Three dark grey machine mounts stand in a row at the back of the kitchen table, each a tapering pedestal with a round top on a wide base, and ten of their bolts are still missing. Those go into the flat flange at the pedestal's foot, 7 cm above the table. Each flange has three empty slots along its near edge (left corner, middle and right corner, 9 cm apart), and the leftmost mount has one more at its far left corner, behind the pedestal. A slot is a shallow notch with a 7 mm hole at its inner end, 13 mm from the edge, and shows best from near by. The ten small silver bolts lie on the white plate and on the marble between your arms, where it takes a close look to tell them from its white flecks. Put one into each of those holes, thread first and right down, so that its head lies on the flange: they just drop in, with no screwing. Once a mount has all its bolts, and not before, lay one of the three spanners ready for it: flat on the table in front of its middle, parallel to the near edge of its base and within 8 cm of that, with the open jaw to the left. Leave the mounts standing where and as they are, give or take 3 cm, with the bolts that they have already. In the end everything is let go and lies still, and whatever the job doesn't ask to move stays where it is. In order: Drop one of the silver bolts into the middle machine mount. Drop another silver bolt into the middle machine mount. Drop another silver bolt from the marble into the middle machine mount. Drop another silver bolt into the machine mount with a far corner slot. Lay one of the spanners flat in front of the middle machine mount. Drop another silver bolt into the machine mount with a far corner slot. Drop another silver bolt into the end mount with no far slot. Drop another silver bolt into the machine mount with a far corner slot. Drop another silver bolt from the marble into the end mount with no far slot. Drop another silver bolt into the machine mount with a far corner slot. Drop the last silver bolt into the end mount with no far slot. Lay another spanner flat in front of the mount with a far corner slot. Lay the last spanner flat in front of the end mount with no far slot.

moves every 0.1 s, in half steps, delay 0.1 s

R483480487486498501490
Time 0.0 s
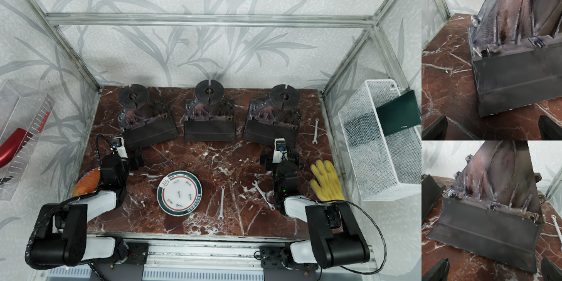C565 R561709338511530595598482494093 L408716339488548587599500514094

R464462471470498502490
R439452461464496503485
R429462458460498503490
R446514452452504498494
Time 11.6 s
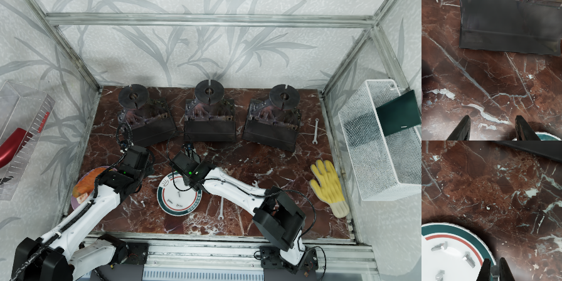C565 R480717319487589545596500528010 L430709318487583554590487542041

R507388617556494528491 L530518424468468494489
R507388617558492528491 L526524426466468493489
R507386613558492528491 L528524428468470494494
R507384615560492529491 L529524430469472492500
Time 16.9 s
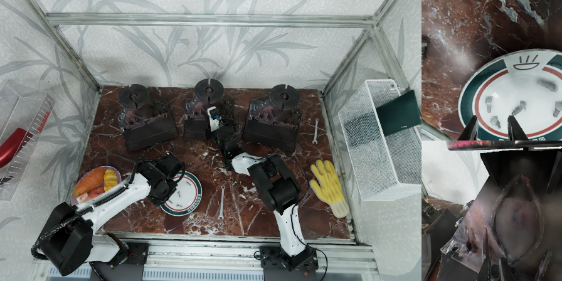C565 R491705374459514590591502541010 L451723292500600500562500578028

R509496519 L497536484
R507496517 L495532482
R501500514 L495530488
R495508510 L497526492
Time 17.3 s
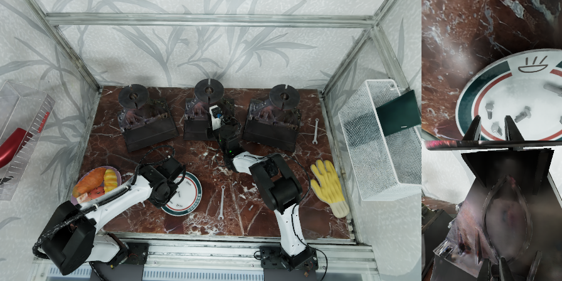C565 R493705375460514591592502540010 L451726291500600500562500578024

R493514510 L495528492
R495514510 L495524490
R495516510 L495524490
R497514510 L495524490
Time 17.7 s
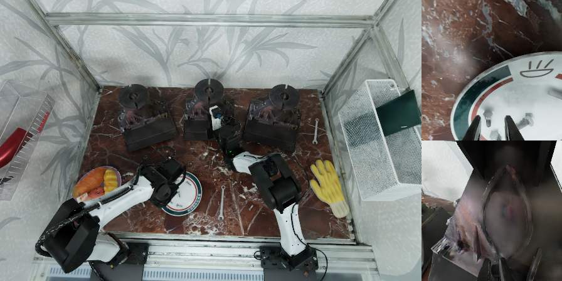C565 R493707375460516590592502540010 L452729292500600500562500578024

R495514510 L493526489
R495508508 L493522489
R495504508 L493516489
R495504508 L493510489
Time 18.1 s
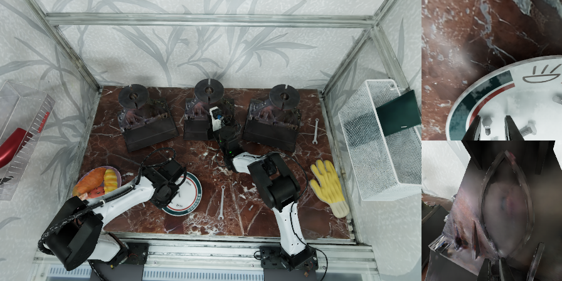C565 R493708376460515590592502540010 L452731292500600500562499578024

R495504508 L491510487
R495504508 L491510487
R498504506 L491510487
R498504504 L491508487
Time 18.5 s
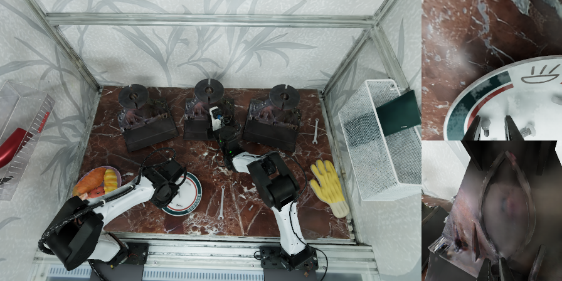C565 R493708376459513590591502541010 L452731292501600501562499578024

R498504500 L491508487
R500504500 L491508487
L491508487
L491506487
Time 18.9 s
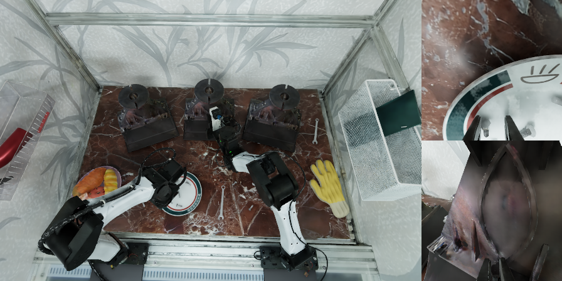C565 R493709377459513590591502541010 L452731292501600501562499578024

L491506487
L491506487
R500502502 L494506494496502504490
R498504504 L498506498496502504490
R498504506 L500506500496500502494
R499504508 L502504502498500502485
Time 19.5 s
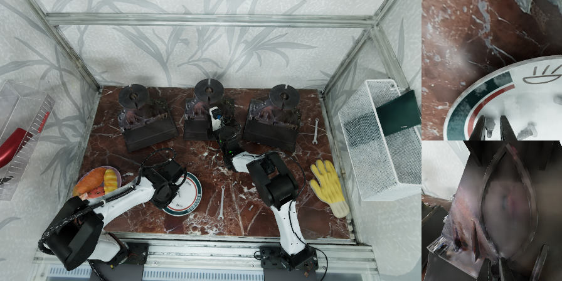C565 R493709377459513590591502541010 L452732292501600501562499578015

R500506506 L500504500498500502485
R500508506 L500504502498500502491
R500508506 L500504502498500502491
R500512504 L502504502498500502491
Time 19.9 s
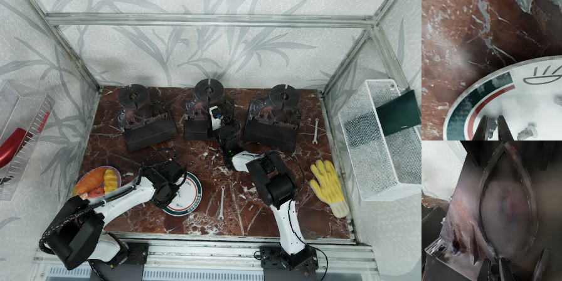C565 R493709378459513590591502541010 L452732292500600500562499578010

R500514500
R500512500
R500508500
hold
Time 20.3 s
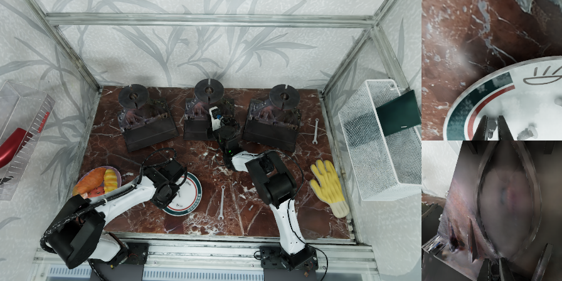C565 R493711378459514590591502541010 L452732292500600500562500578010

hold
hold
hold
hold
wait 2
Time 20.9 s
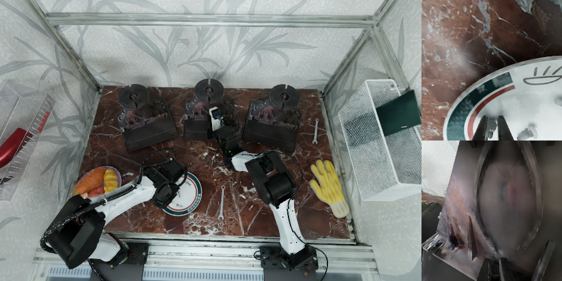C565 R493712378459514590591502541010 L452732292500600500562500578010

R500496500
R500496500
R500496500
hold
hold
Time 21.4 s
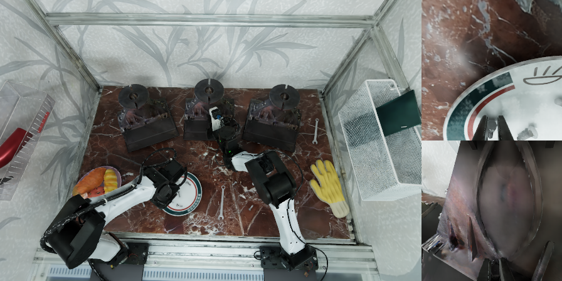C565 R493711378459514590591502541010 L452732292500600500562500578010

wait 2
R500500500500500500514 L500482502
R500500500500500500509 L500462502
R500496498500500500506 L502446502
R502492496 L504432504
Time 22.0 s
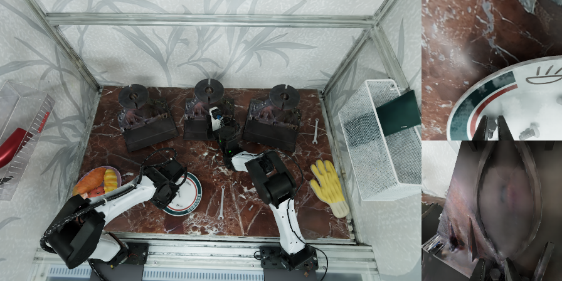C565 R493711378459513590591502541018 L451730291498600498562503578010

R507482485 L505430510516510501491
R512472473 L505432512530520504491
R515470465497488488500 L508434527542528507491
R515464463496478476500 L509436543545532509491
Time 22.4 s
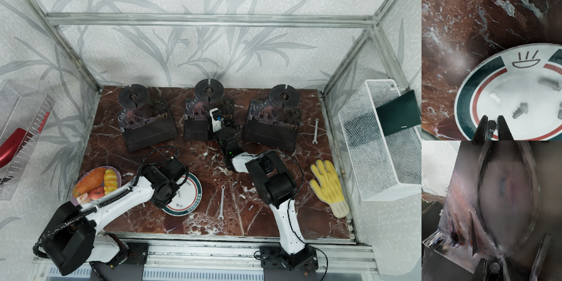C565 R494712375458515590591502542018 L453723292497600507568497574010

R515462459497468466500 L509440563549532512491
R516466451497462462500 L516438579551534510491
R515480435495458458500 L529432596556536508491
R512494425491456455500 L536426609558536506491
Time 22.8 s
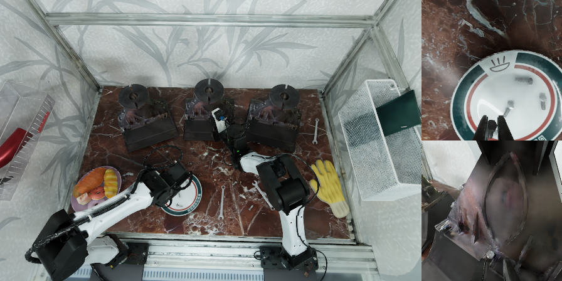C565 R498707371449523583583488554018 L453719298491596525579491561010

R505500438492466467500 L532436587546528501491
R507502434492468467504 L531440589544526503491
R512506427490466467500 L533442595544528505491
R515506431490472471500 L534446587540524503491
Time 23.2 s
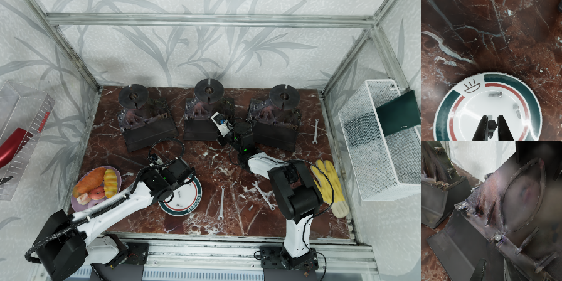C565 R499708363441534573571478567021 L456714308492590542587486547010

R520498427492470469500 L537444595542526503491
R520498421492468467500 L534444603544526503491
R518506423492470471500 L531444599542522501491
R522508417490470469500 L534442605544524501491
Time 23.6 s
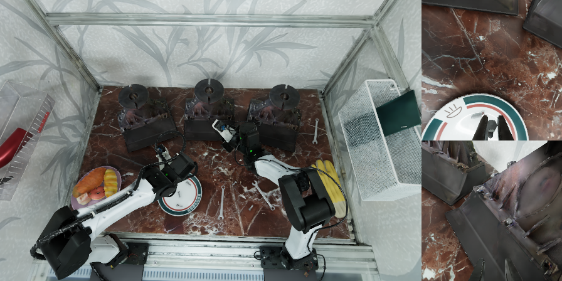C565 R503706355437543565558470576021 L459712318494583555593484534010

R525512410490468467500 L538438609546526501491
R525514414490470471500 L536440601544524501491
R527512406490468469500 L538436607546524501491
R530516400488466467500 L540432613550526502491
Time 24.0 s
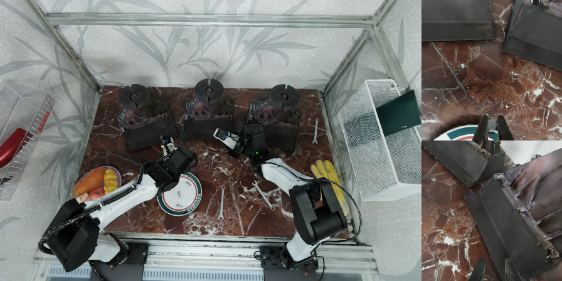C565 R506707346436552557544464582021 L462711329498576565596484521010

R525518408488470471500 L536434601546522500491
R528518400488468469500 L536432605548524500491
R532522392486466467500 L538428607550526500491
R530522400486472471500 L533432595546522500491
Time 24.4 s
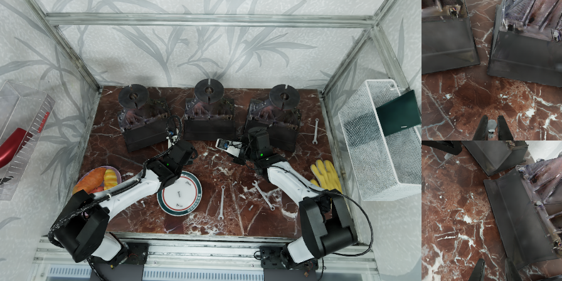C565 R510708336437562547526460588021 L465709341503566575599486508010

R532520396486470471505 L535434595546526498491
R534524390484468469505 L541430595548530498491
R532524400484472471500 L538432585544526495491
R534526394484470469500 L536434583546528496491
